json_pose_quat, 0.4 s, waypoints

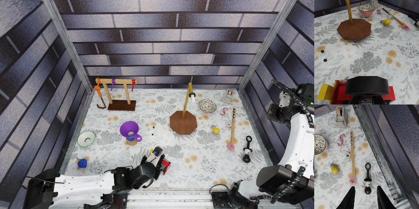R 290 -467 300, 49 -22 -84, -40 -91 0, 35. L 159 42 132, 68 -57 -46, -64 -77 0, 16. Camera -120 59 893, 63 0 -78, 0 -100 0
{"right": {"position": [0.290, -0.467, 0.300], "rotation": [0.057, 0.939, -0.198, 0.274], "gripper": 0.035}, "left": {"position": [0.159, 0.042, 0.132], "rotation": [0.177, 0.804, -0.292, 0.486], "gripper": 0.016}}

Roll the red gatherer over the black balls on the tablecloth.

{"left": {"gripper": 0.000}}
